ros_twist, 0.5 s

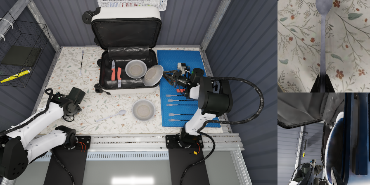R 355 -212 146, 51 85 -7, 9 -14 -99, 29. L 157 336 52, 28 43 -86, 70 -70 -12, 9. Camera -179 -47 827, 52 -1 -86, -1 -100 1

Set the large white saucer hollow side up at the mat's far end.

right_twist: {linear: {x: 0.008, y: 0.013, z: -0.005}, angular: {x: 0.00, y: 0.00, z: 0.00}}
right_gripper: {position: 0.030}
left_twist: {linear: {x: 0.000, y: 0.000, z: 0.000}, angular: {x: 0.00, y: 0.00, z: 0.00}}
left_gripper: {position: 0.000}
